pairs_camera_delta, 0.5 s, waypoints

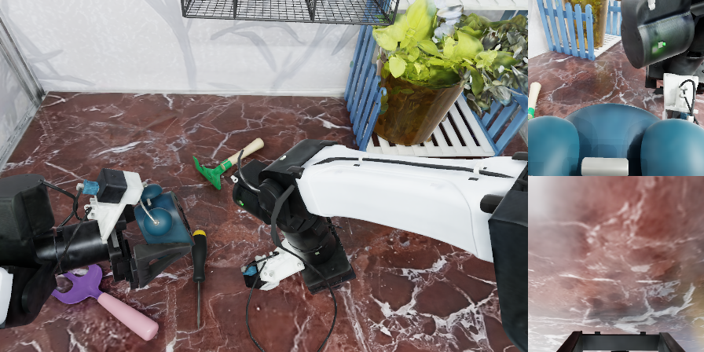R 103 145 587, 34 54 77, -26 -74 63, 57. L -134 69 530, 88 -17 43, 43 67 -60, 88. Camera 570, 2 -64 -77

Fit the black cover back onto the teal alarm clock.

R: position x=-1 y=-5 z=-5 rotation rx=+1.0 ry=-0.5 rz=+0.3 grip=-2 | L: position x=+0 y=+0 z=+0 rotation rx=+0.1 ry=+0.0 rz=+0.1 grip=-18
